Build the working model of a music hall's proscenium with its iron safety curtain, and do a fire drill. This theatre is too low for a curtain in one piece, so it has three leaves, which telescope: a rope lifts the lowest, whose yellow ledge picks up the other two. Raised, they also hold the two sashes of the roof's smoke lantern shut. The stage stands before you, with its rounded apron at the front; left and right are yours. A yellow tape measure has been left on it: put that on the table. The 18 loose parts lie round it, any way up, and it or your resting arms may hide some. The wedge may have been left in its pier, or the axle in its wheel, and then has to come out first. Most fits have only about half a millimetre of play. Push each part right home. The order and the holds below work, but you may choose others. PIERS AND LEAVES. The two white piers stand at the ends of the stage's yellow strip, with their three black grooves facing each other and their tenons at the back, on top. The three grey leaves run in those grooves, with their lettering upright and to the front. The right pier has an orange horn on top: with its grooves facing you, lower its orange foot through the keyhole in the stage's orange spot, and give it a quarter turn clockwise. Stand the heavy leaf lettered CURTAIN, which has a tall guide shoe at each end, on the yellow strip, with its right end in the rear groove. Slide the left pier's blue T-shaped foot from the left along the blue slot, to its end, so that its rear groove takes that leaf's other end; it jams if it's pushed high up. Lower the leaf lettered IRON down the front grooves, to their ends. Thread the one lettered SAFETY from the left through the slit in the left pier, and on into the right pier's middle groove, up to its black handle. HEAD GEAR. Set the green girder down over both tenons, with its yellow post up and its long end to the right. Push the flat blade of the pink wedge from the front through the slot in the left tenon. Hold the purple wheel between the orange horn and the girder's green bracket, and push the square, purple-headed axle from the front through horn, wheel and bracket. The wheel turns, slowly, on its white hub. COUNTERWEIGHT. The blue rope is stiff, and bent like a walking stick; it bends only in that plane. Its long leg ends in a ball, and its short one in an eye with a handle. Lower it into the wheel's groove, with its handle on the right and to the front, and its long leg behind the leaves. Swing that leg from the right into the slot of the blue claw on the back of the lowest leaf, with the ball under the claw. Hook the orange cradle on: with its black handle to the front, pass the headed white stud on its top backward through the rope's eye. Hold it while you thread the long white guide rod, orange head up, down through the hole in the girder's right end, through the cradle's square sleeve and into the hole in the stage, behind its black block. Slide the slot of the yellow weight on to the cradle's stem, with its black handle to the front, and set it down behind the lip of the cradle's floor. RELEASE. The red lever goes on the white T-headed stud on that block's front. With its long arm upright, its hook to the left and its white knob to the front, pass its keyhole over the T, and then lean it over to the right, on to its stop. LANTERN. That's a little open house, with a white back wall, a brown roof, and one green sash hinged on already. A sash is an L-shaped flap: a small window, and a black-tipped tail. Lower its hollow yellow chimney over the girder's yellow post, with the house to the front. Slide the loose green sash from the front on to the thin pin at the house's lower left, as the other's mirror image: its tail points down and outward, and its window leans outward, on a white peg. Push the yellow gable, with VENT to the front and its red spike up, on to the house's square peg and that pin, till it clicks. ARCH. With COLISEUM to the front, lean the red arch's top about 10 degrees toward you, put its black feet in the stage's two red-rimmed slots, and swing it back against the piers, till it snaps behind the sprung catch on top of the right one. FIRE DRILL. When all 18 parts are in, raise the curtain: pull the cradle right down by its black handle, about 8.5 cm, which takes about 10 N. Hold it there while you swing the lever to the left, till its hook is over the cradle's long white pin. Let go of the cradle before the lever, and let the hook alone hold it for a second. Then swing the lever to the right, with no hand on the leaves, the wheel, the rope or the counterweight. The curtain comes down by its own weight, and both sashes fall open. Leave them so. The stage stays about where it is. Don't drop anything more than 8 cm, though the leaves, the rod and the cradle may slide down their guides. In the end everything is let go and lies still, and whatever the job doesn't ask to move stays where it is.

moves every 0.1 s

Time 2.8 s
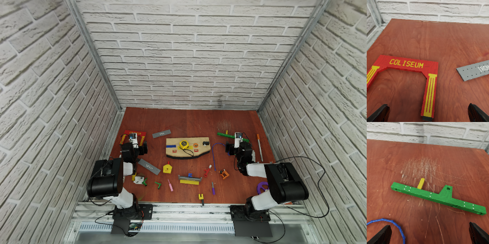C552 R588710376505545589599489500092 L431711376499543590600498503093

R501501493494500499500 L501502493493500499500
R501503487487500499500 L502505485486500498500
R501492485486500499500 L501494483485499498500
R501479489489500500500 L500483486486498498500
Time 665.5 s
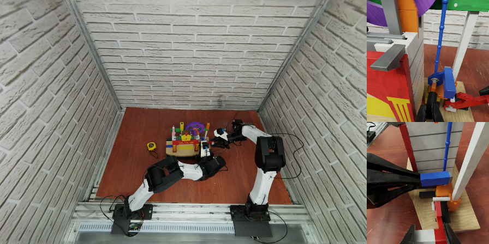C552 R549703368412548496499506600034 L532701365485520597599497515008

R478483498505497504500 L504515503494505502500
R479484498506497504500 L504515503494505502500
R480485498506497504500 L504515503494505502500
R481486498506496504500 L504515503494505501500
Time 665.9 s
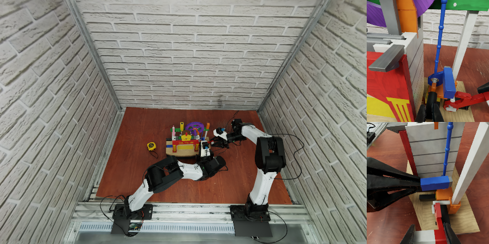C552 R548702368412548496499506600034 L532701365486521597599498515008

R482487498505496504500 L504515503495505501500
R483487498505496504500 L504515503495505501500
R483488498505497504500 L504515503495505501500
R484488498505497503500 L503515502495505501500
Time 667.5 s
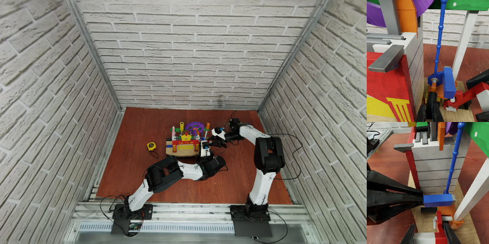C552 R543700367410543495496503600034 L532701365486521597599498515008

R498498500503499498500 L503516502495505502500
R501499500503500498500 L503515502495505501500
R503499501 L503515502495505501500
R503499501 L503515502495505501500
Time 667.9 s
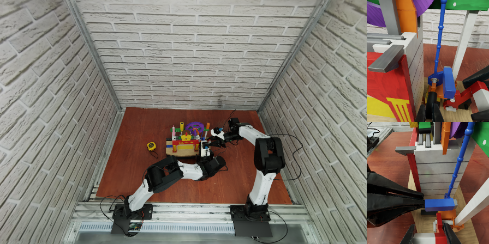C552 R542699367410544495495502600034 L532701365486521597599498515008

R503499501 L503516502495505502500
R503499501 L503515502495505501500
R503499501 L503515502495505501500
R503499501 L503516502495505501500
R503499500 L503515502495505501500
R502500500 L503515502495505502500
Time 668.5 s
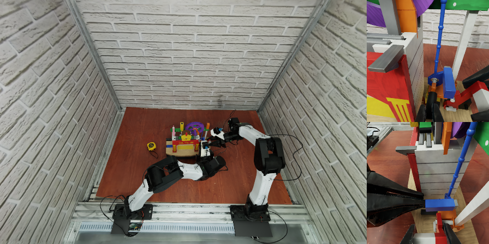C552 R542699367411545495495501600034 L532701365486521597599498515008

L503515502495505501500
L503515502495505501500
L503515502495505501500
L503511502495505501500
L503507502495505501500
L504504501495505501500
L505500499495505501500
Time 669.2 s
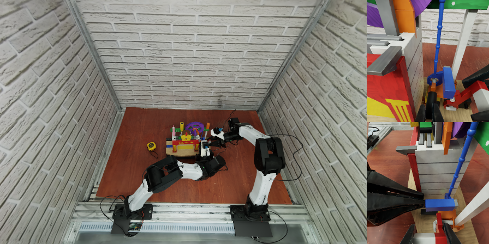C552 R542699367411545495495501600034 L532701365487522597599499514008

L505496498496504500500
L505493498497504500500
L505489496498503499500
L505486494
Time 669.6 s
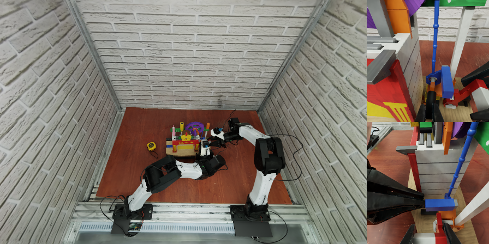C552 R542699367411545495495501600034 L532701365489526596599502511008

L506484488
L506483484
L505483483502500497500
L505483482502500497500
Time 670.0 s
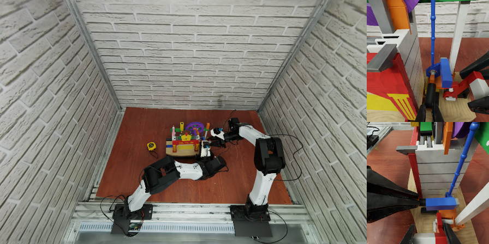C552 R542699367411545495495500600034 L532701363489529595599504510008

L505480487504499496500
L504476491505498494500
L504472492506498492500
L505470492507497491500
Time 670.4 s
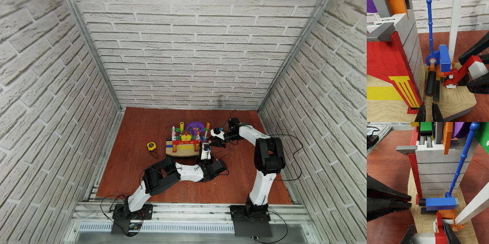C552 R542699367411545495495500600034 L532703359489531594599509508008

L506468490507498491500
L506467493507497491500
L506466496508497490500
L505466499508497490500
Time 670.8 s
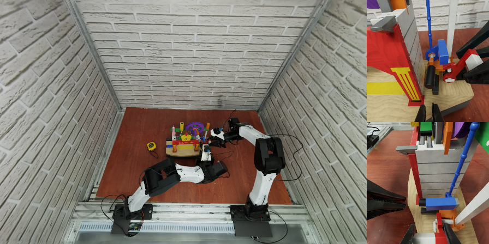C552 R542699367411545495495500600034 L532704357490532594599510507008

L505466500509497490500
L505466500509497490500
L505467500509497490500
L505470500508497491500
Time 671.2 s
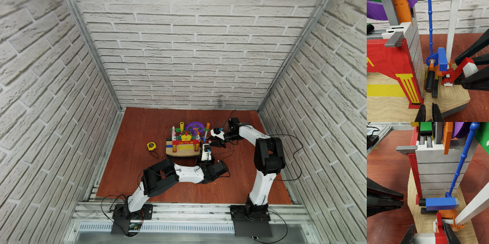C552 R542699367411545495495500600034 L533699356490530595599505509008

L504478500506497493500
L503489501504498496500
L500498501
L499502500
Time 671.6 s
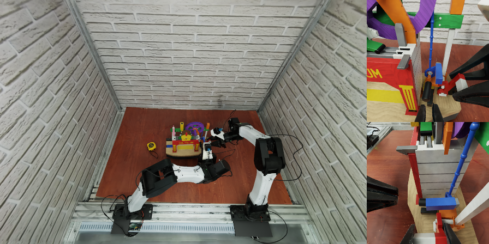C552 R542699367411545495495500600034 L534694357490525596599499511008

L499504500
L499505500
L499505499
L499505499
L499505500
L499505500
L499504500
L499504499
R500499500500500501517 L500504499
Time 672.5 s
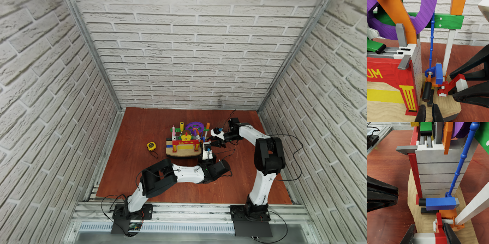C552 R542699367411545495495500600034 L534694357490525596599498511008

R500500500500500500517 L500504500
R498499499499500500510 L500503500
R494500496 L500503500
R495500496 L500503500
R496500497 L500503500
R496500497 L500503500
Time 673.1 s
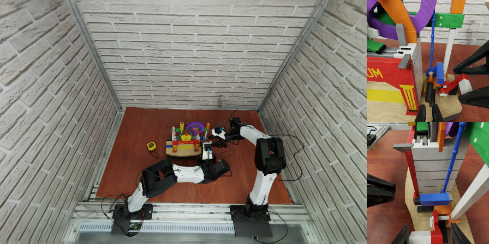C552 R544699368411545497496499600050 L534694357490525596599499511008

R497500497 L501502499
R498500498 L501502500
hold
hold
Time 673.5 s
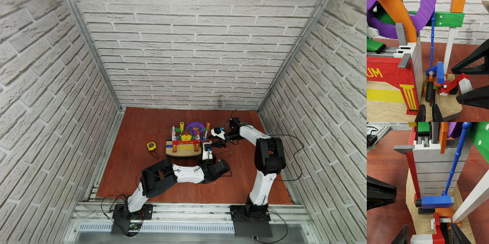C552 R543699368411545496496500600050 L534695357490525596599500511008

hold
L496501499497502503500
L491500498495504506500
L485498496491507511500
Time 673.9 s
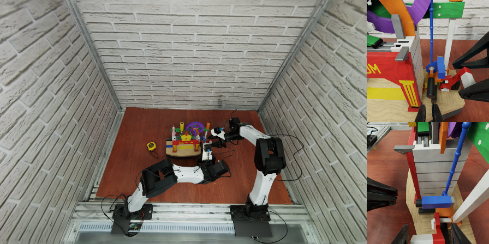C552 R543699368411545496496500600050 L533697356490527596600503509008

L482491495489510512500
L478482495486513513500
L474480496484516514500
L468483494480520517500
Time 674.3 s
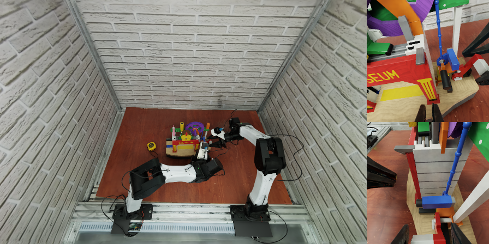C552 R543699368411545496496500600050 L525695354497541591598520494008

L464488492477524518500
L459490489476529518500
L456491487476532516500
L452490484478537512500
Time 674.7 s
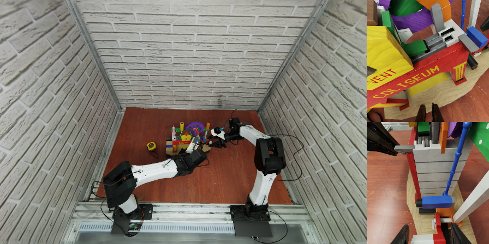C552 R543699368411545496496500600050 L510691353509562578589531466008

L450488482480540508500
L447488482484538498500
L448486482487535488500
L449486483493528478500
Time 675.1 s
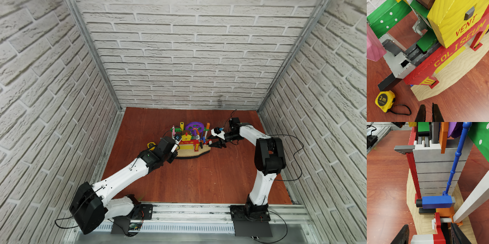C552 R543699368411545496496500600050 L485687352528573563578521441008

L452484484498523472500
R500500499500500497500 L456480485506518468500
R501500498500500494500 L458475487513515466500
R502501499500500492500 L462471488521512469500
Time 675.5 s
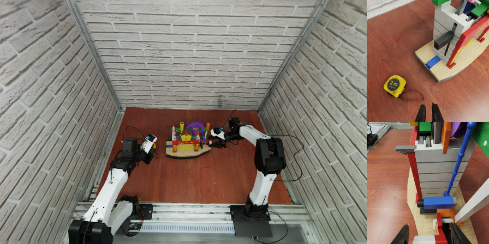C552 R543699367411546496496501600050 L464687350545565561580501440008

R503501500500500490500 L464465491528511472500
R504502502500500489500 L473463493530511479500
R504501504501501488500 L478463494530510485500
R504500505502501488500 L489467495526511491500
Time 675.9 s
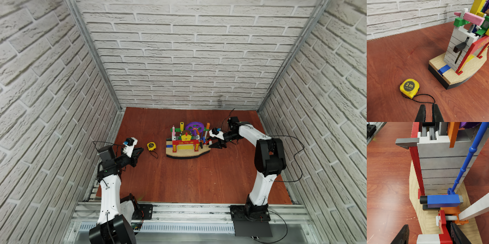C552 R543700366416555495495502600050 L446682348556538574581492442008

R504499505502501488500 L494472495522510495500
R504499506502501488500 L501478497516509497500
R504500506502501488500 L504483497512507499500
R505500505502501488500 L506487498509506500500
